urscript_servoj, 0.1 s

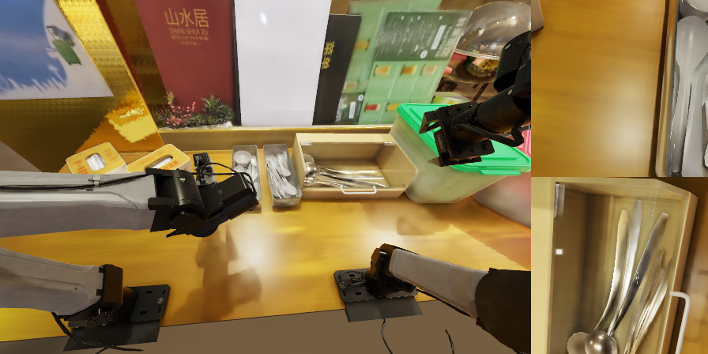R joints -26 61 80 -75 0 63, 220 -414 286, 51 -23 -83, -86 -8 -50, 70. L joints -69 81 52 -45 -46 -73, 216 98 132, 74 8 -67, 16 -99 6, 45. Camera -76 -3 543, 65 -7 -76, -8 -100 3
servoj([-0.4614, 1.0646, 1.4000, -1.3017, 0.0015, 1.1005]) # right
rq_move(62) # right
servoj([-1.2044, 1.4100, 0.9105, -0.7811, -0.7957, -1.2766]) # left
rq_move(132) # left

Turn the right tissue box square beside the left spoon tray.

rq_move(61) # right
servoj([-0.8942, 1.3183, 1.0102, -0.9561, -0.5540, -1.0614]) # left
rq_move(133) # left
